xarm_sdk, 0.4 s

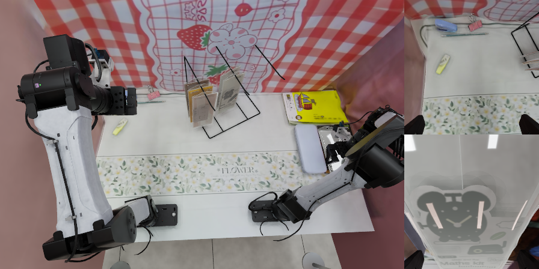R 168 -493 35, -25 0 -97, 0 -100 0, 94. L 275 268 314, 45 -2 -89, -2 -100 1, 95. Camera -30 55 799, 39 -3 -92, -4 -100 1
right.set_servo_cartesian([167.8, -493.2, 34.5, -179.8, 14.4, 0.3])
right.set_gripper_position(842)
left.set_servo_cartesian([275.0, 267.6, 314.4, 179.1, -26.7, -0.6])
left.set_gripper_position(850)

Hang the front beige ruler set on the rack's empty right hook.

right.set_servo_cartesian([168.6, -493.9, 42.3, -179.8, 14.4, 0.3])
right.set_gripper_position(850)
left.set_servo_cartesian([275.0, 267.5, 314.5, 179.1, -26.8, -0.6])
